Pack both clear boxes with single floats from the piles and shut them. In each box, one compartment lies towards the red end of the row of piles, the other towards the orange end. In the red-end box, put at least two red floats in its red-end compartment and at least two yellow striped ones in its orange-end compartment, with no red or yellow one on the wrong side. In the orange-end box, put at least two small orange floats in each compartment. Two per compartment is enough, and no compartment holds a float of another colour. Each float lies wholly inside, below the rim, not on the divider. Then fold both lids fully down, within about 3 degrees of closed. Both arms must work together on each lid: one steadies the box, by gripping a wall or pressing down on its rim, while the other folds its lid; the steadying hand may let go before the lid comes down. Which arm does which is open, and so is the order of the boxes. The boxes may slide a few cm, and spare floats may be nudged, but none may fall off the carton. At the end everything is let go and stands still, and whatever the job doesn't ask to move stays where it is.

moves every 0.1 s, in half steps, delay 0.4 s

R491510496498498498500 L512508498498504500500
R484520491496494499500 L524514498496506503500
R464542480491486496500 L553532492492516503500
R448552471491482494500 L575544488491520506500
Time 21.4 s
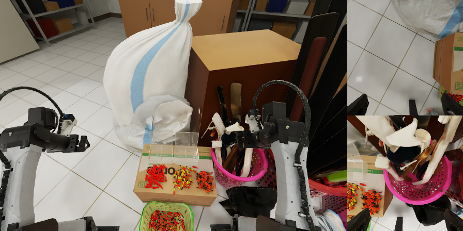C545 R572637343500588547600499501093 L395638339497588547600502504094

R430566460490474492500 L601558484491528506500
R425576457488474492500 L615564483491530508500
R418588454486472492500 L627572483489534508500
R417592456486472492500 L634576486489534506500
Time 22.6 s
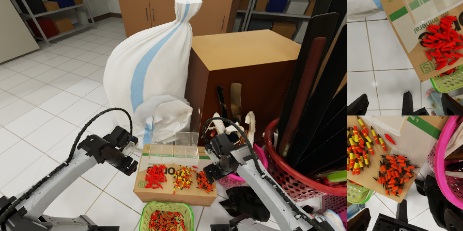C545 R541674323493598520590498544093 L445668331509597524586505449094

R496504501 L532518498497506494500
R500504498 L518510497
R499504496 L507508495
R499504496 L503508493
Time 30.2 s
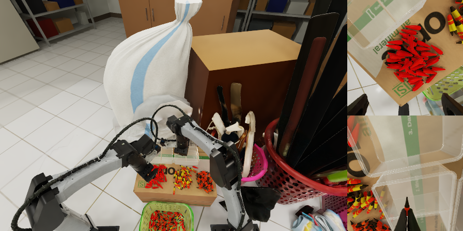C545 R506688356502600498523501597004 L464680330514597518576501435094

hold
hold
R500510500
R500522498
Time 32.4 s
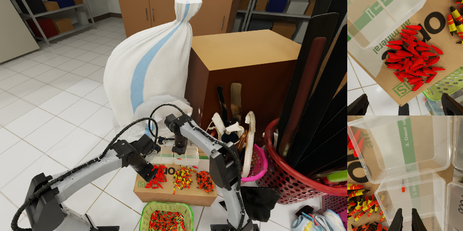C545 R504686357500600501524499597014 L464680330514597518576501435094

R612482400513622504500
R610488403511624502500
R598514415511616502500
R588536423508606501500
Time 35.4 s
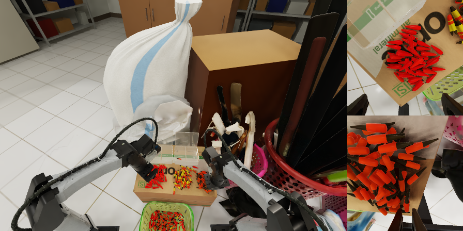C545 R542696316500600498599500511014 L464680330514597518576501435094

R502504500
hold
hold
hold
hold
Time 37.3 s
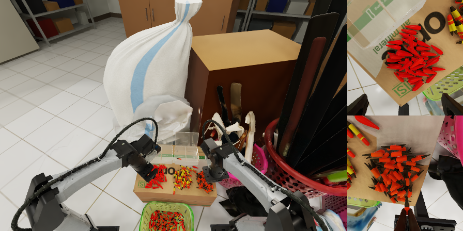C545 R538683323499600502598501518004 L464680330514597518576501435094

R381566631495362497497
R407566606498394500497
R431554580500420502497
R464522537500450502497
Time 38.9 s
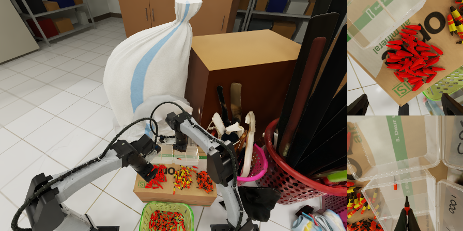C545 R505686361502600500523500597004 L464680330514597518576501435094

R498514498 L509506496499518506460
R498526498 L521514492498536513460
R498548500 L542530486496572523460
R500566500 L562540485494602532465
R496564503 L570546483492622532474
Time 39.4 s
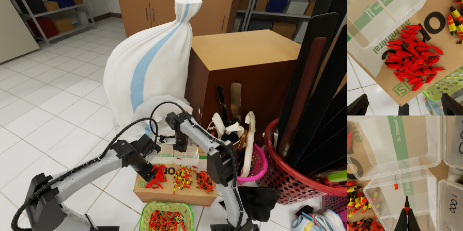C545 R505686360503600499522500597004 L464680330514597518576501435094

R495554507 L567546480487630531491
R492532512505500505497 L546540484488608523500
R492520510505500505497 L530534486489586516500
R495512507 L508518490494554509500
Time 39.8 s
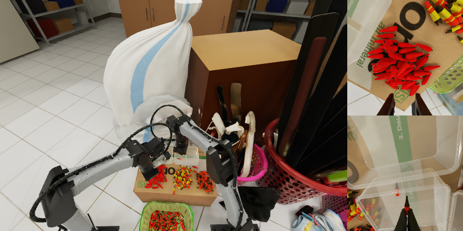C545 R506693359504600497522502597004 L471685328509599510549505413024

R498512502 L503506493495532505500
R500486500500500500514 L501498496496518503500
R502462498500500500507 L504498497498510502500
R504420497500502500505 L504498497498506502500
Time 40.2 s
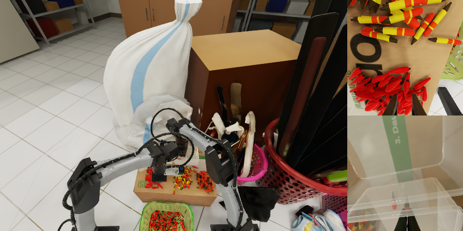C545 R505697360502600498522501597004 L480692326501600503500503400020

R503388495
R519388482496522501500
R540408464492540499500
R568452439481572497500
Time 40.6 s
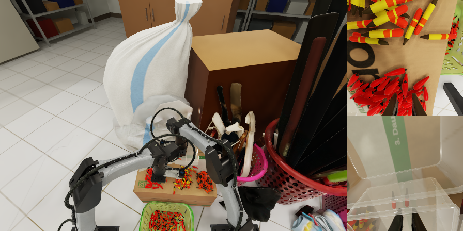C545 R505696360502600498522501597014 L479693326500600502491502400020

R585466430484598501500
R600468423488626502500
R601468427492642501500
R596472434494654501500
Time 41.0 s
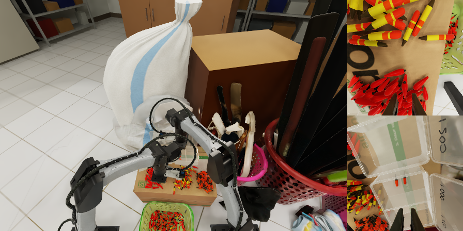C545 R505681360500600499530501595011 L480693326499600501489501401020

R596480436492660499500
R594486436489660496500
R590486437489656494500
R578486445490638492500
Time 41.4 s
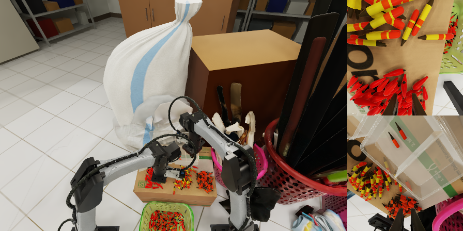C545 R521678347500599488577507563011 L480693326499600501489501401020

R570488449488624490500
R549504459490596492500
R536518463493572493500
R515552469497544494500
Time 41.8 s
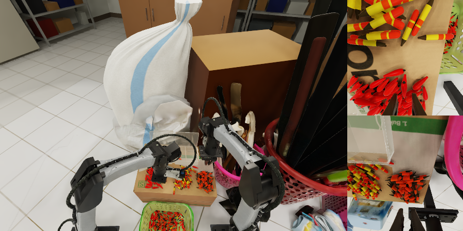C545 R537677337493598483599506492011 L480693326499600501489501401020

R501578482503526495500
R495582493508516497500
R493572505512510498500
R493540516514506499500
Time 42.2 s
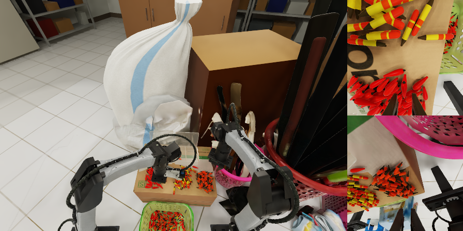C545 R545680330489597480586499448011 L480693326499600501489501401020

R497518519514506499500
R501504516510504500500
R501500508506504499500
hold
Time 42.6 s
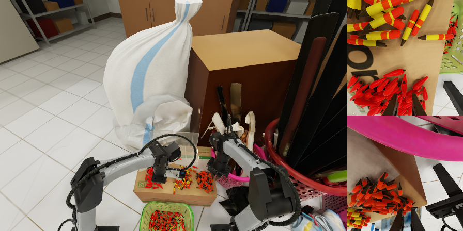C545 R544692326489597478582496442011 L480693326499600501489501401020

R504500499
R504500499
R504498497
R504496499
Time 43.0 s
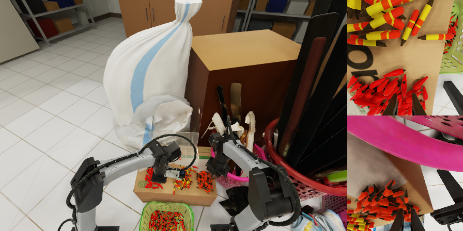C545 R544694328488598482581499442011 L480693326499600501489501401020

R502496500
R502496500
hold
hold
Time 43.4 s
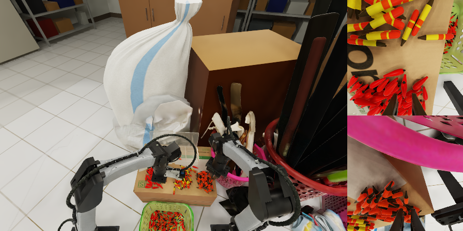C545 R544694328488598482581499441011 L480693326499600501489501401020

hold
R502506498 L500506502
R502512498 L500510502
R499522496 L498518502
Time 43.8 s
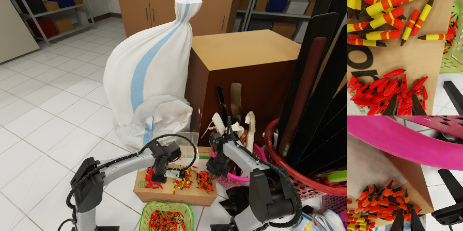C545 R544694328488598483580500440011 L480693326499600501489501401020

R497528496502498500500 L496528501
R496526499 L492532499
R494522503 L489532496
R495512507 L489524498
R495508507 L491518497
R495508507 L491514497
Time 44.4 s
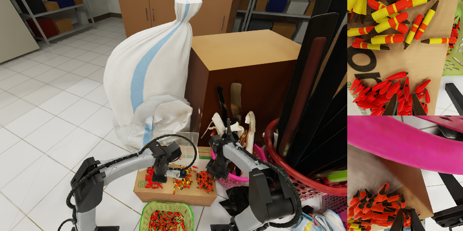C545 R544697326488598482580499440011 L481694326501600502489502401020

R495508507 L489514498
R495508507 L487514496
R497508507 L487514496
R497508507 L489512496
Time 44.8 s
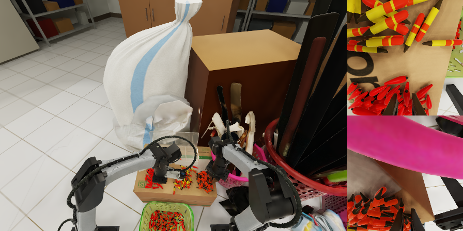C545 R544698326488598482580499441011 L481696326501600502489502401020

R497506505 L493506497
R497506505 L498502500
R497506505
R497506505
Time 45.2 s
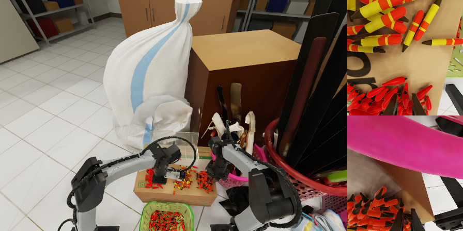C545 R544698326489598482580499441011 L480697326500600502489502401020

R497506505
R497506505
R497506505
R497506505
R497506505
R497506505
R497508505 L500500500500500500481
R497508507 L500500500500500500481
R495510507 L500500500500500500494
R494512509 L500500500500500500494
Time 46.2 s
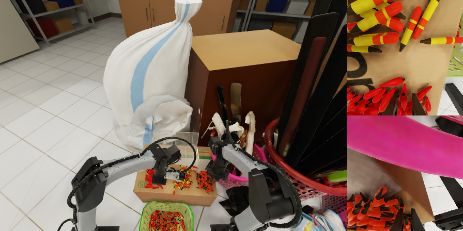C545 R544698326489598482581498441011 L480697326499600501489501401020

R494512511 L500480500500500500494
R494512511 L500460500
R494512511 L492424526500498500494
R494512511 L487394553500496498494
R494512511 L470400595500492498494
R494512511 L450424615496490503494
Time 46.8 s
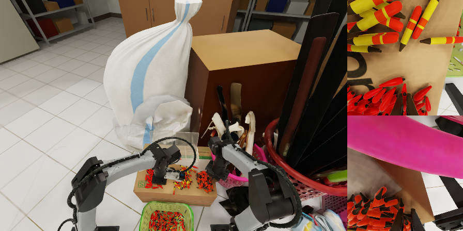C545 R544698326489598482581498441011 L480697325499600501489501401007

R494512511 L438476617491492508494
R494512511 L439512611489494508494
R494512511 L455534577491498508494
R494512511 L470538550493502505494
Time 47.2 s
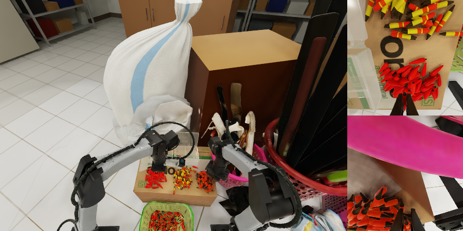C545 R544698326489598482581498441011 L480682338503600505493505400007

R494512511 L487520521
R494512511 L499500508
R494512511 L505488505
R494512511 L507486503
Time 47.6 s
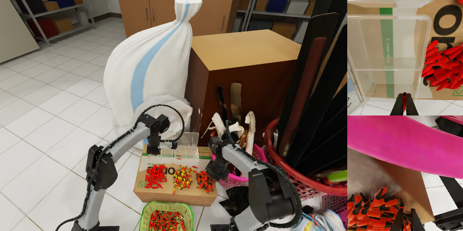C545 R544698326489598482581498441011 L470685357499600501500501400007

R494512511 L507486503
R494512511 L507486503
R494512511 L505488503
R494512511 L502492500
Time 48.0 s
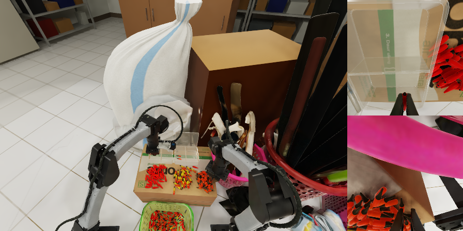C545 R544698326489598482581498441011 L469688358498600499498499400007

R494512511 L499498496
R494512511 L499498496
R494512511
R494512511
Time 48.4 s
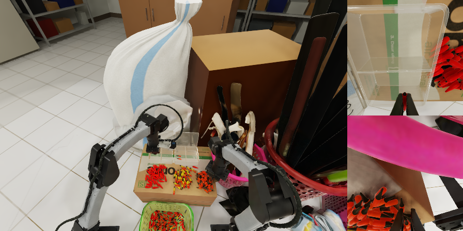C545 R544698326489598482581498441011 L470687359499600501498501400007

R494512511
R494512511
R494502511 L500510500
R496492509 L500522500
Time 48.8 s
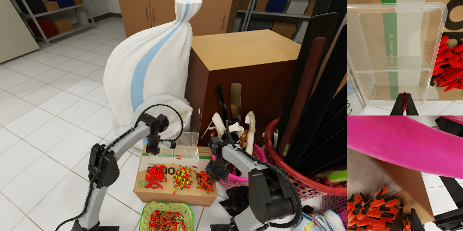C545 R544698326489598482581498441011 L470687359498600500498500400007

R497478519500512502511 L500544500
R501462526502524500511 L500560500
R502456544502546500500 L503556504
R505454548500564500494 L506544509507500495494
R506474542494572499494 L508522511509500492494
R504494532492572499500 L508508511507500495494
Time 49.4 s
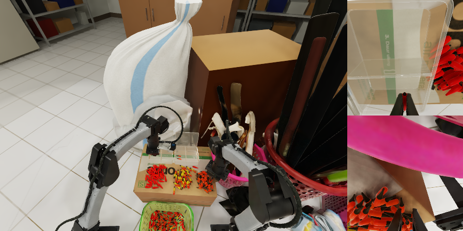C545 R544698326489598483580498441015 L469690358498600499498499400007

R501500516490552502500 L508496509507500495494
R502496510494534501500 L505494507505500495494
R503492506496518503500 L505472505505500495514
R502490502496510503500 L505450505505500495513
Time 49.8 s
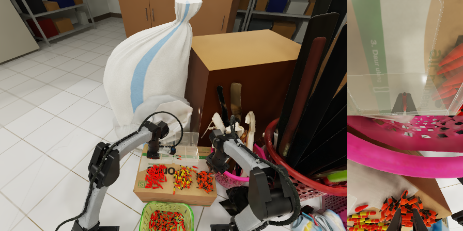C545 R543693336486599492561502421016 L469699357497600498498498400007

R504490499494506503500 L505416503505500495510
R504490499494506501500 L502390502
R504492499496504501500 L505406481502474498500
R502494498 L503436459496450501500
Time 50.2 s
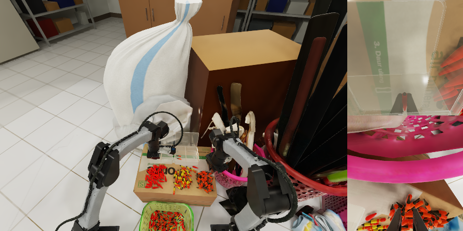C545 R543694337485599493548501412016 L469698358497600499498498400014

R501496494 L508472431491406504500
R501498496 L522484419492374501500
L529500415496356501500
L530512421500346500500
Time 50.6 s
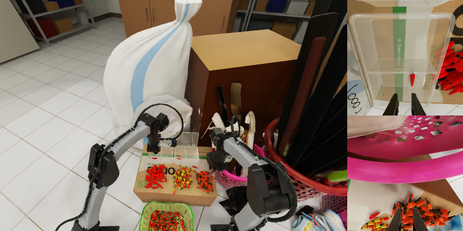C545 R544694338484598493546501411016 L471685360501600504502504400019

L525528449506370497500
L521540470507394495500
L515526491507430495500
L513506506509456494500
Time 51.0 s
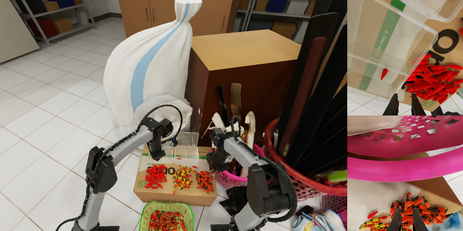C545 R544693337484598491546499411016 L474685348496600499551501414019

L514490510509476492500
L509488504507486495500
L506488501506492497500
L504488499504494497500
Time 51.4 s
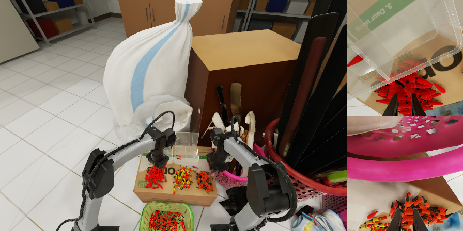C545 R544693337484598491546499411016 L476692341495600497584502446019

L502490500
L500492500
hold
hold
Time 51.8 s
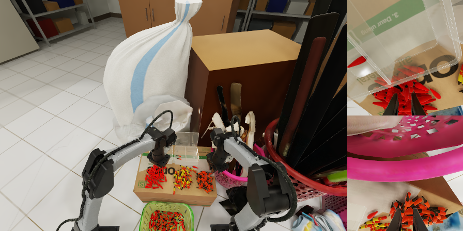C545 R544693337484598491546499411016 L477692342497600499588502452019

hold
hold
hold
hold
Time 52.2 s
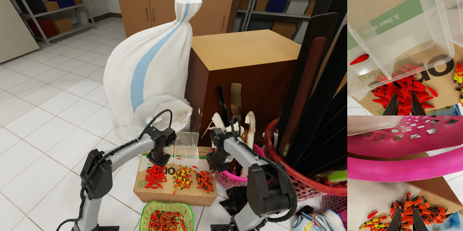C545 R544693337484598491546499411016 L478690342499600500589501454019

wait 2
R500504500 L497506496500498500500
R500510498 L497508494
R499518496 L499516494
R499528492 L504518499
R498530488 L505518503
R498530488496502499500 L507518505
R499522492 L507510505
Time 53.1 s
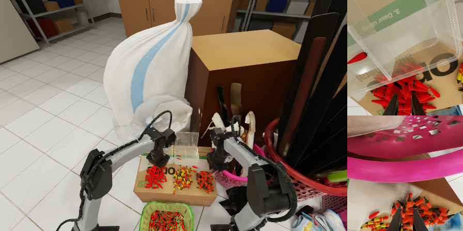C545 R544693338484598492546501411016 L477692341498600499589502454019

R498516490 L505504505
R500514490 L505502503
R500512488
R499512486
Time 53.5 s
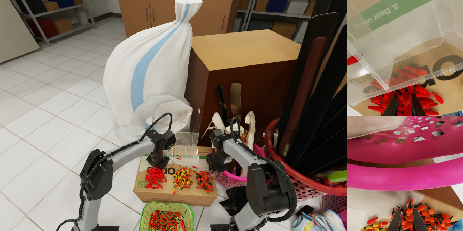C545 R544696338484598493545501411016 L477695340498600499589502454019

R499512486
R500510488
R501506494
R499502496
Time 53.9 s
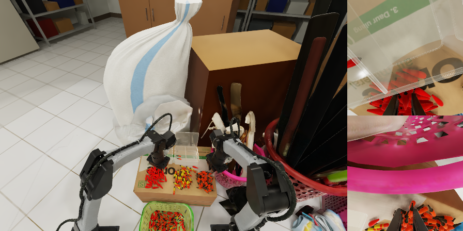C545 R544697338484598494545502411016 L477695341498600500589501454019

hold
hold
hold
R498500498 L500500500500498500482
